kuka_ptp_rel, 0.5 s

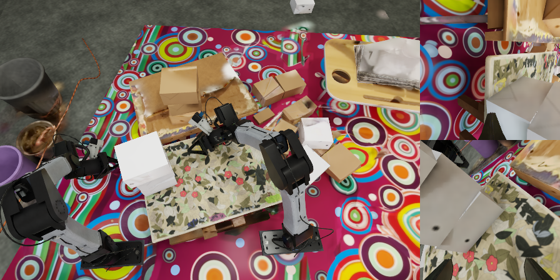R joints 25 122 77 -13 -57 -10, 359 16 85, -10 88 -46, 76 -23 -61, 67. L joints 22 102 51 -31 49 1, 325 308 53, 37 -66 -65, 15 -65 75, 0. Camera -45 -33 933, 45 -2 -89, -7 -100 -1

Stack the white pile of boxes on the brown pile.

R: PTP_REL {A1 1.19, A2 1.46, A3 0.30, A4 2.02, A5 -1.63, A6 -4.28}
R: GRIP(68.1)
L: PTP_REL {A1 0.08, A2 -1.11, A3 -3.14, A4 0.72, A5 1.41, A6 1.18}
